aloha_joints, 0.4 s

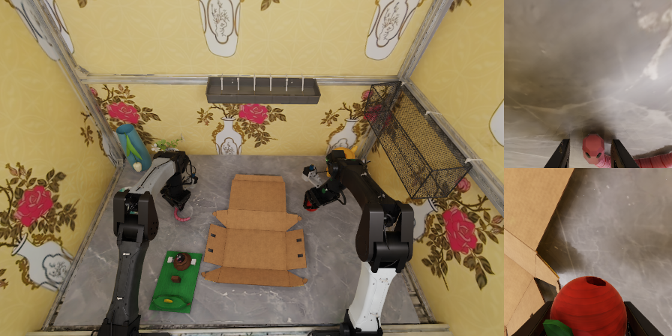R joints -2 117 97 -63 -19 -27, 420 -260 91, 12 32 -94, 47 -85 -23, 57. L joints -7 147 132 -83 -6 25, 459 265 17, -13 11 -99, -53 -85 -3, 33. Camera -68 -16 845, 66 -2 -75, -2 -100 1
[-0.129, 2.565, 2.305, -1.446, -0.099, 0.431, 0.37, -0.027, 2.047, 1.689, -1.094, -0.336, -0.478, 0.65]

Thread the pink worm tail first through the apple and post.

[-0.128, 2.564, 2.292, -1.441, -0.094, 0.429, 0.00, 0.117, 1.908, 1.593, -1.048, -0.281, -0.301, 0.45]
